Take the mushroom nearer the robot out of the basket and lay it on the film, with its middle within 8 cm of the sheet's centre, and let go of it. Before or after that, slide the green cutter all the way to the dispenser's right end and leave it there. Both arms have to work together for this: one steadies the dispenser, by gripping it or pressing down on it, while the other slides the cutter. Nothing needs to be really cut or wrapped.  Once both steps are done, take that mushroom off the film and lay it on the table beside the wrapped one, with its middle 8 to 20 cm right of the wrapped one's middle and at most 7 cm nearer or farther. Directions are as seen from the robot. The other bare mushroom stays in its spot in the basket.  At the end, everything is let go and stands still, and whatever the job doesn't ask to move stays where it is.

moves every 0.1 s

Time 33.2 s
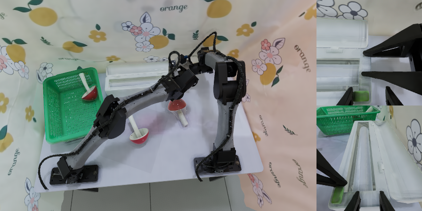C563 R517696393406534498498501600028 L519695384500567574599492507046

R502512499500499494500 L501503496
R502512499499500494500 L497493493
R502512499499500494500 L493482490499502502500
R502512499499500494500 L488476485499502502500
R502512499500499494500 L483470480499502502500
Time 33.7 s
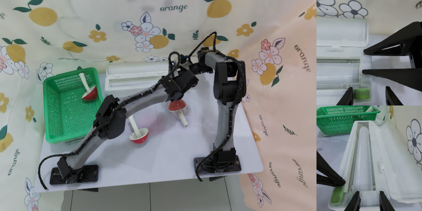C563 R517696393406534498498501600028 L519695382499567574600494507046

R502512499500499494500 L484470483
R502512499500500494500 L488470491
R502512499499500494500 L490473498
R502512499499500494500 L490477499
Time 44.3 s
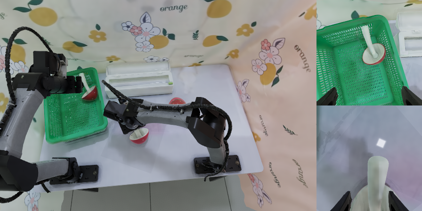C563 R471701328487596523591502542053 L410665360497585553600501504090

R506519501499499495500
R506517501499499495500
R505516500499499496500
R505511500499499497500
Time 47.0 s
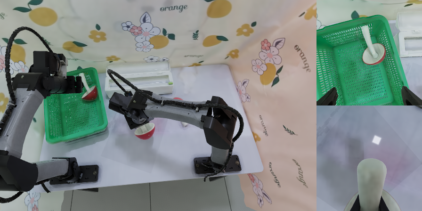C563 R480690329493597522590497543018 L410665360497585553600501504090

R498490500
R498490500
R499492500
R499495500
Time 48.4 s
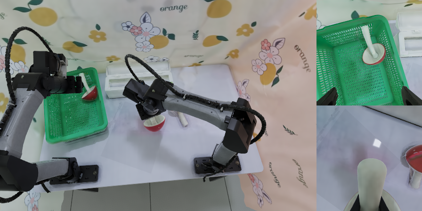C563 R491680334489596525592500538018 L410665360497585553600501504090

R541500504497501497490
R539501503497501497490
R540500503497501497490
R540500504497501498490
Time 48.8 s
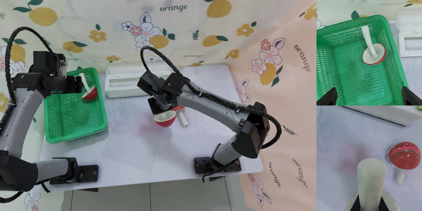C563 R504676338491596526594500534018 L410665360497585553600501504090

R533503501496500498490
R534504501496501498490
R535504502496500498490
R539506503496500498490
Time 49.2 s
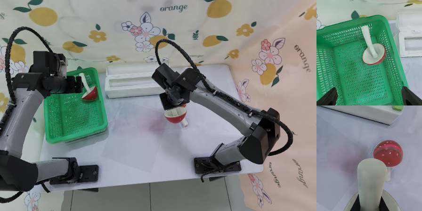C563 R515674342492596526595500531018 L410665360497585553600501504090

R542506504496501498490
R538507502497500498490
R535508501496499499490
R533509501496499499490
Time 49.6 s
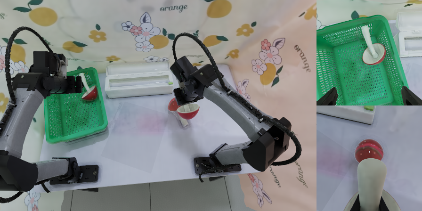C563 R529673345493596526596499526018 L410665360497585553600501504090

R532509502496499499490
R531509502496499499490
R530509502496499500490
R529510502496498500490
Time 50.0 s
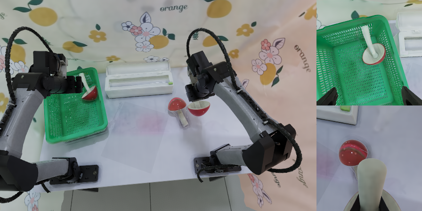C563 R540673348495596526597498523018 L410665360497585553600501504090

R529511501496498501490
R528515502497498501490
R527518503497499501490
R522528504498498501490
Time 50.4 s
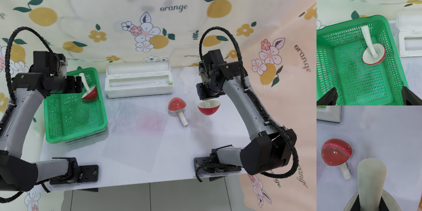C563 R551676350497597524598498520018 L410665360497585553600501504090

R518536507498497502490
R510543507499497502490
R504544509500497502490
R499545509501497503490
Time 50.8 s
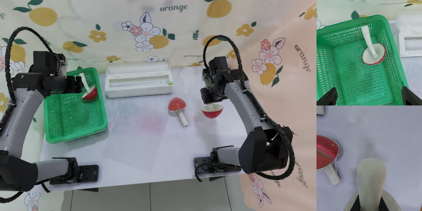C563 R556687350497597523598498521018 L410665360497585553600501504090

R498542510501498503490
R498534509501498503490
R497529508
R497526506
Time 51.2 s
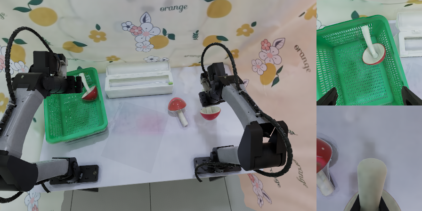C563 R556695352496597524598498522018 L410665360497585553600501504090

R497526503
R497522502
R497520501
R497519500
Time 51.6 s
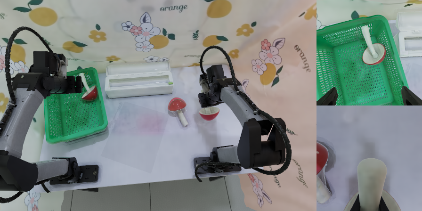C563 R556698353496597525597498522018 L410665360497585553600501504090

R498521498498500502490
R498522497497500502490
R498521497497500502490
R498519497497500502490
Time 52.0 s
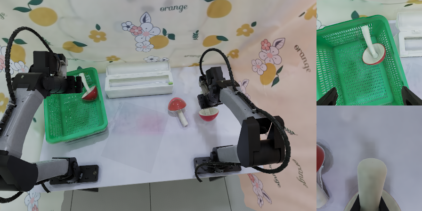C563 R556701353496597525597498522018 L410665360497585553600501504090

R498516497497500502490
R498514497497500502490
R498513496497500502490
R498513496497500502490
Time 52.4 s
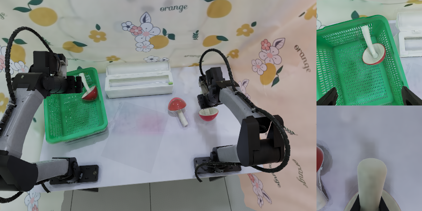C563 R556702354496597526597498522018 L410665360497585553600501504090

R498513495497500502490
R498511496497500502490
R498506498
R498502500
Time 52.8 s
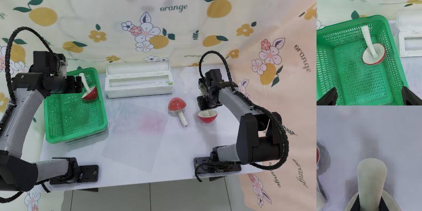C563 R556705352495597523597500522018 L410665360497585553600501504090

hold
hold
hold
hold
R500500499500500500521
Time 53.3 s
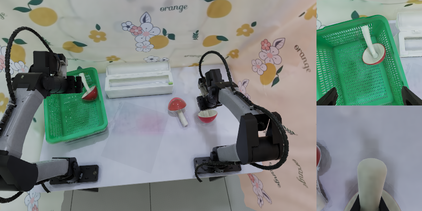C563 R556705353494597523597500523019 L410665360497585553600501504090

R500500499500500500521
R500500499500500500518
hold
hold
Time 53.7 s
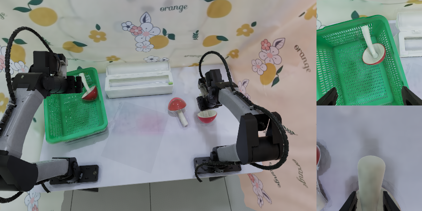C563 R556705352494597523597500523037 L410665360497585553600501504090

hold
R501487497
R501475494
R501460491
R500448493
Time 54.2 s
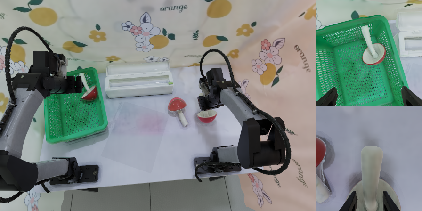C563 R556699351494597523597500523038 L410665360497585553600501504090

R496449494501500500512
R492455492499500500512
R489463491497500500519
R486465493497501499513
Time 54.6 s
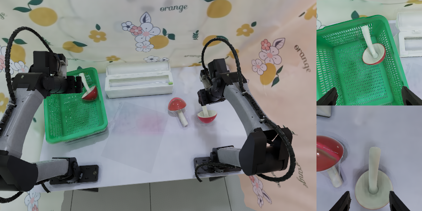C563 R553686351493597525597501524058 L410665360497585553600501504090

R486466495498501499518
R487467497498502499512
R489470497498503498517
R489472497497503498511
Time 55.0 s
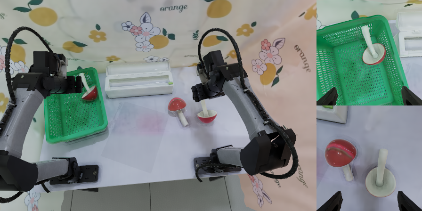C563 R548675350492596525597502525080 L410665360497585553600501504090

R490473497497503498516
R491473498498503498511
R495481498498503498506
R499489497498502497500
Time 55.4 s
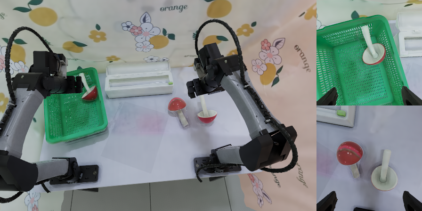C563 R544669351491597525597502524092 L410665360497585553600501504090

R502496497498502497500
R503497499499502497500
R502496501
R501496502
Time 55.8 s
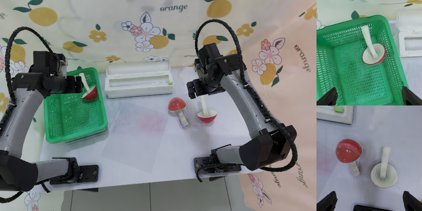C563 R545668349493597522597501523092 L410665360497585553600501504091

R501496502
R501497502
R501498501
hold
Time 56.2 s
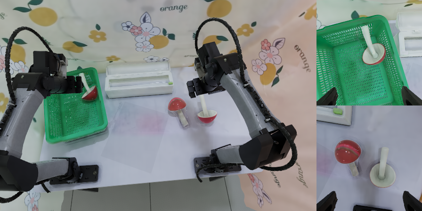C563 R545667350495597523598500522092 L410665360497585553600501504091

hold
hold
hold
hold
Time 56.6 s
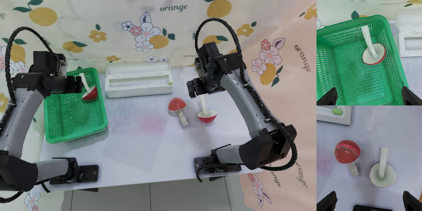C563 R545667350495597523598500522092 L410665360497585553600501504091

hold
hold
hold
hold
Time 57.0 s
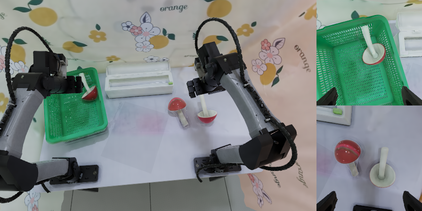C563 R545667350495597523598500522092 L410665360497585553600501504091

hold
hold
hold
hold
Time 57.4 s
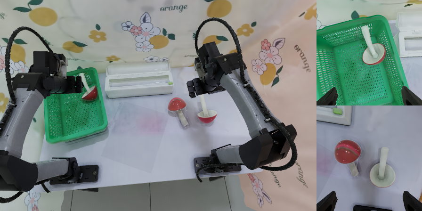C563 R545667350495597523598500522092 L410665360497585553600501504091

done
